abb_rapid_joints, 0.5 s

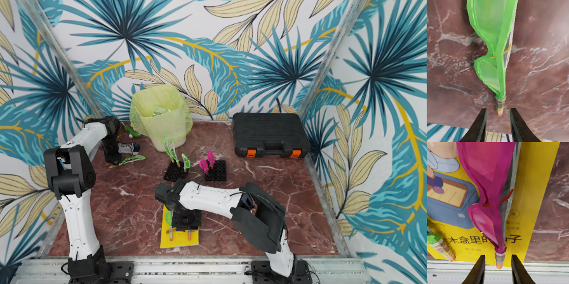R joints 63 115 84 -64 -9 60, 136 19 46, -21 -1 -98, 4 -100 0, 30. L joints 8 135 114 -70 -11 76, 444 395 34, -6 19 -98, -93 -37 -1, 30. Camera -33 -62 793, 62 -2 -79, -1 -100 1
T_ROB_R: MoveAbsJ [62.6,115.4,83.9,-63.7,-9.3,59.8], vmax, fine, tool0;
T_ROB_R: g_MoveTo 29.8;
T_ROB_L: MoveAbsJ [7.9,134.6,113.6,-69.7,-10.6,75.6], vmax, fine, tool0;
T_ROB_L: g_MoveTo 29.7;

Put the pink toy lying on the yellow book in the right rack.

T_ROB_R: MoveAbsJ [62.7,115.3,81.2,-61.0,-9.4,61.0], vmax, fine, tool0;
T_ROB_R: g_MoveTo 30.8;
T_ROB_L: MoveAbsJ [8.5,136.1,112.0,-67.5,-10.5,76.7], vmax, fine, tool0;
T_ROB_L: g_MoveTo 30.7;
